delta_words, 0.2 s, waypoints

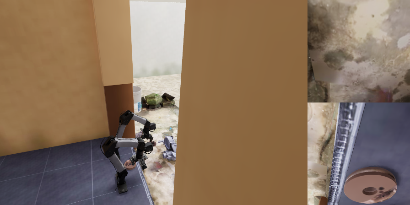R -133 1110 1186, -15 96 24, -84 0 -54, 92. L -74 1196 1566, 1 100 -8, 93 2 37, 76. Camera 1357, 0 42 91, 100 0 0

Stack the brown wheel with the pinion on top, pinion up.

R right 4 up 12 near 9 ccw 2 open 1 L right 5 away 38 tipaway 4 tipleft 2 close 1
